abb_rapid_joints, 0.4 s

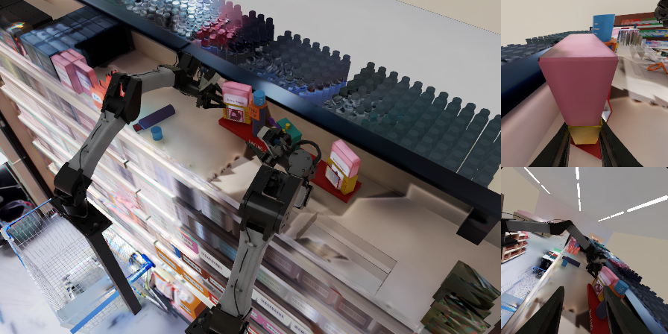R joints 13 129 73 86 -76 3, 423 -34 246, -2 99 12, 90 -4 44, 55. L joints 11 159 136 -33 72 58, 604 257 98, 35 -90 -25, -94 -35 -4, 36. Camera -190 -532 1023, 50 42 -75, 64 -77 0
T_ROB_R: MoveAbsJ [13.1,128.7,73.3,86.0,-75.9,3.4], vmax, fine, tool0;
T_ROB_R: g_MoveTo 55.1;
T_ROB_L: MoveAbsJ [11.0,159.1,135.7,-33.4,72.1,58.2], vmax, fine, tool0;
T_ROB_L: g_MoveTo 36.2;

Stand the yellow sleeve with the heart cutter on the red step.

T_ROB_R: g_MoveTo 54.9;
T_ROB_L: MoveAbsJ [11.0,159.8,135.5,-34.5,72.0,58.4], vmax, fine, tool0;
T_ROB_L: g_MoveTo 0.0;
